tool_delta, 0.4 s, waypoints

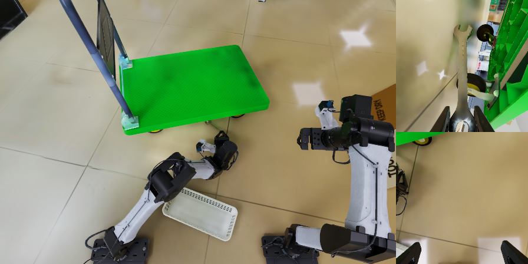R 390 624 384, -2 89 45, 100 3 -1, 95. L 122 878 572, 9 27 96, -10 -95 28, 30. Camera 931, 1 83 56, 100 -1 0

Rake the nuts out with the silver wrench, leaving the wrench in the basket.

R500500500 L482517502496491495470
